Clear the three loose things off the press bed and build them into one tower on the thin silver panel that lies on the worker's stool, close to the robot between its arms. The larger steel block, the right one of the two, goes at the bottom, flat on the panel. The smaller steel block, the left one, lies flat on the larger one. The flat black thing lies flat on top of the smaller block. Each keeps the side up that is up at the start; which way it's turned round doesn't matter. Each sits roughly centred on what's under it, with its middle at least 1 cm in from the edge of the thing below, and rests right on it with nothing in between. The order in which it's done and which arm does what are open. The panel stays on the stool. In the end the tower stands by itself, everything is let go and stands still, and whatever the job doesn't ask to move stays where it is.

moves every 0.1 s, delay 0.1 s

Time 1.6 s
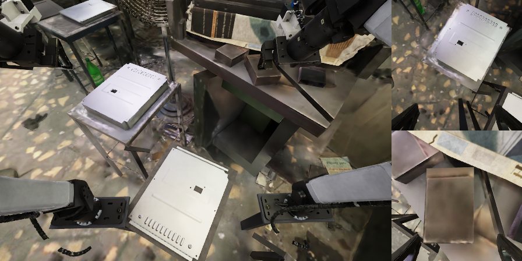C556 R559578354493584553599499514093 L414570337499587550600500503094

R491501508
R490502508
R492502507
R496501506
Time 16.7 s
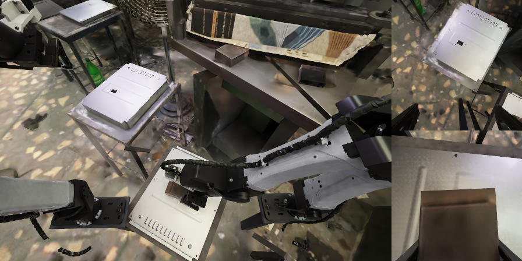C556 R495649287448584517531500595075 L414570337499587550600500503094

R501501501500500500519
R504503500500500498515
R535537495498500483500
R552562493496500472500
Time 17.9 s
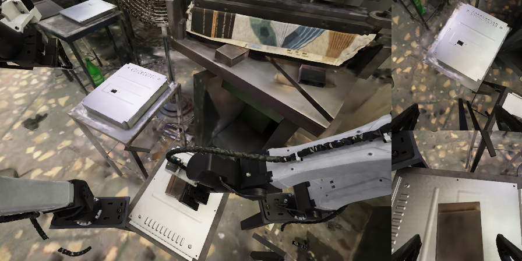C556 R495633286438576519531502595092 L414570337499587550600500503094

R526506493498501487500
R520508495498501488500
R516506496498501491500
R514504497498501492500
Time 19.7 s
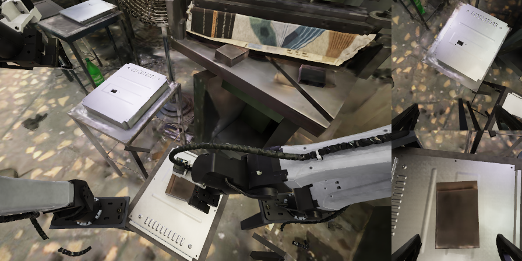C556 R502633285447583518532500595092 L414570337499587550600500503094

R513463520501508501500
R516469520500508499500
R520473521500509497500
R523476521500510496500
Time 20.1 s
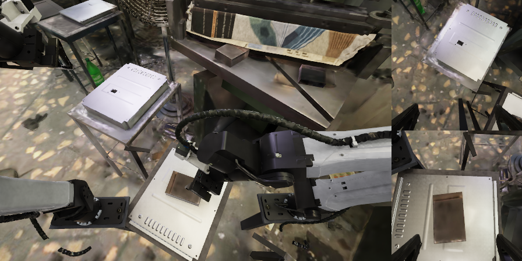C556 R503619291444580522539502592092 L414570337499587550600500503094

R524474522500510496500
R519482516500508497500
R520482517500509497500 L508500503501502500500
R522482519500510496500 L516500505502504500500
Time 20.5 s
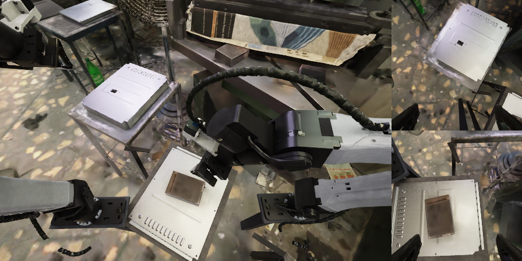C556 R508610297446580527547502588092 L414570337499587550600500503094

R525475525500513497500 L523500507503505500500
R519480519501510499500 L517500505503503500500
R522483518501510498500 L521498507504503500500
R525485520500511498500 L527497510506504500500
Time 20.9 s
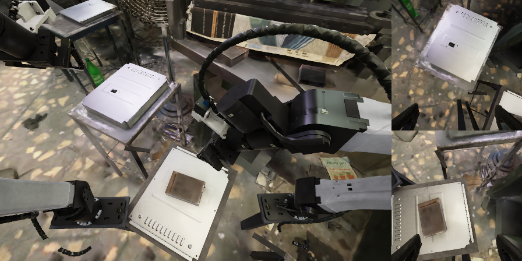C556 R512602304449579533556502583092 L420571339503586550600499496094

R528479527501514498500 L536498513507507500500
R521483520501510499500 L525498510505504500500
R522485519501510499500 L525496511506503500500
R525488521501512498500 L529496513507503500500
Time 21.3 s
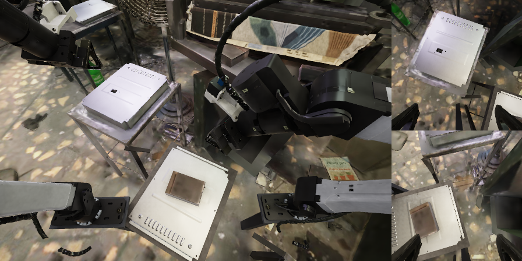C556 R519595311453579540566502575092 L431571342508584553599499487094

R530484527501514498500 L539498516507506499500
R522486520501510499500 L528499513506504499500
R523488520501510499500 L527499516506503499500
R526491520501511499500 L531500517506504499500
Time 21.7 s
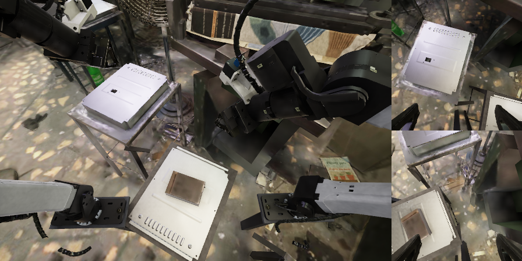C556 R526589319459578547577502564092 L442571345513581557598499479094

R530489525502514499500 L540501519506507499500
R522491518502510499500 L530501516505504499500
R521490517502509499500 L529500517506504499500
R525491520502511499500 L532499518506504498500
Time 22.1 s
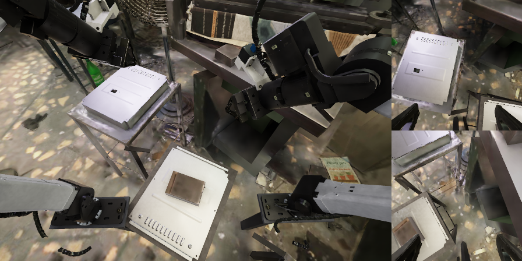C556 R533586326465577553584502554092 L453571349519579559596500470094

R531489525502514499500 L541500519507507498500
R522493518501509499500 L531501517505505498500
R521495516501509498500 L532499517506505498500
R523497517501510498500 L534497518507505497500
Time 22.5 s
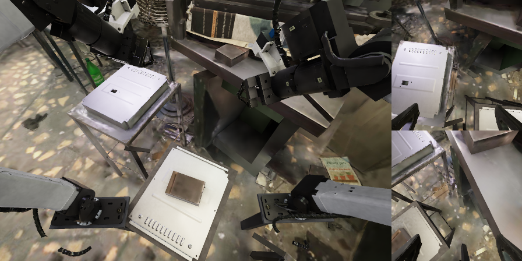C556 R542582333471575559591502541092 L463573353524576560593500463094

R529496520501513498500 L543497519507507497500
R522497516501510498500 L533496517506505497500
R523497515501510498500 L533493518507505497500
R526499516500511498500 L536489518509506496500
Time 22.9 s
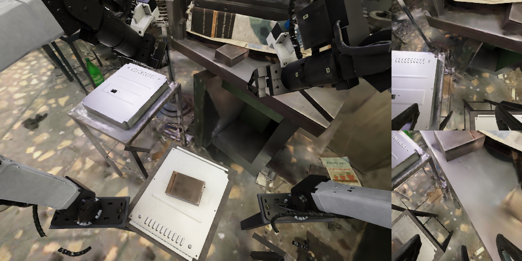C556 R549580337478574563595502530092 L474575356530575560590500456094

R532498519501514498500 L545487520510508495500
R523499514500510498500 L536489517508506496500
R523500512501510498500 L536490518508506496500
R526500512501512498500 L539489518508507495500
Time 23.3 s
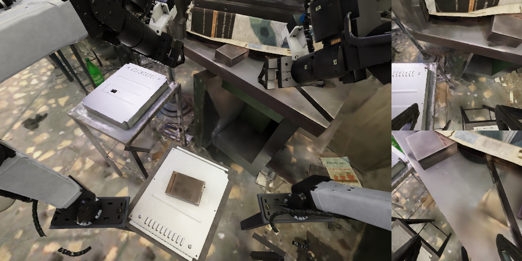C556 R557578342487574566598502517092 L485576361536571561586500450094

R533500514502515498500 L547489519509509495500
R525500511502512498500 L538490516507508496500
R526501510502513499500 L538491516507509496500
R528502510502514499500 L540490516507509495500
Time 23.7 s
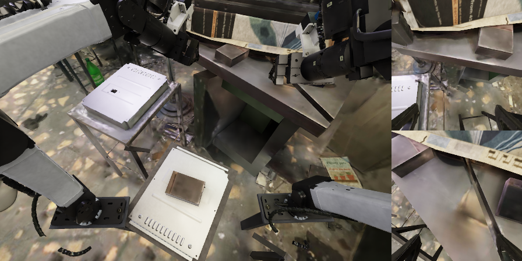C556 R566578344496573568600501505092 L495576366541568561583500445094

R535502511503517499500 L549489517508511494500
R527503509503513499500 L541492513507510495500
R527505510503513499500 L541493513506510496500
R530507510502514499500 L542492515507510495500
